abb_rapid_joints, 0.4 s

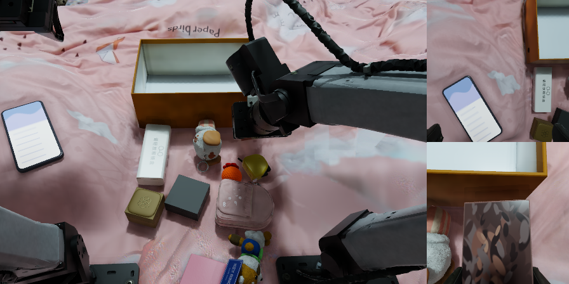R joints 33 71 41 -29 17 26, 276 -101 220, 56 1 -83, 3 -100 1, 57. L joints 13 77 98 -85 7 12, 271 258 431, 46 -2 -89, -2 -100 1, 93. Camera -130 11 677, 62 -5 -78, -5 -100 2
T_ROB_R: MoveAbsJ [32.6,71.4,40.9,-29.4,17.0,25.9], vmax, fine, tool0;
T_ROB_R: g_MoveTo 57.1;
T_ROB_L: MoveAbsJ [12.5,76.6,97.6,-84.6,6.6,11.8], vmax, fine, tool0;
T_ROB_L: g_MoveTo 93.2;

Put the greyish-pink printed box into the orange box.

T_ROB_R: MoveAbsJ [32.7,69.8,52.4,-43.2,17.0,26.0], vmax, fine, tool0;
T_ROB_R: g_MoveTo 55.0;
